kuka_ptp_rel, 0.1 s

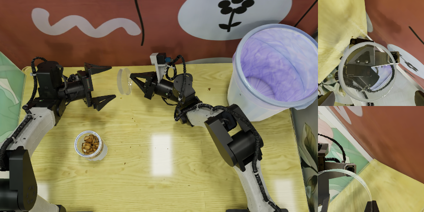R joints 31 139 77 63 -36 41, 463 83 117, 40 92 2, 71 -29 -64, 0. L joints -1 103 60 6 61 -98, 420 154 166, 36 -89 -29, 70 5 71, 93. Camera 64 4 981, 32 0 -95, -1 -100 0

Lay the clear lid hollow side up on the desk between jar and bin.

R: PTP_REL {A1 -0.29, A2 -3.91, A3 -1.62, A4 -9.66, A5 1.30, A6 -6.18}
R: GRIP(0.0)
L: PTP_REL {A1 1.88, A2 -2.38, A3 0.97, A4 -4.80, A5 0.98, A6 2.14}
L: GRIP(94.0)
